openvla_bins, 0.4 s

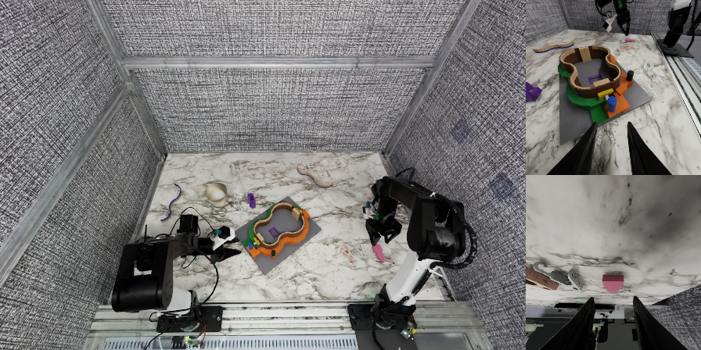R 435 247 874, 8 88 47, 98 -14 11, 49. L -95 257 844, 90 13 42, 20 74 -64, 38. Camera 880, 0 -64 -77

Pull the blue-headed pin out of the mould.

128 128 128 128 128 128 138 128 128 128 129 128 129 107
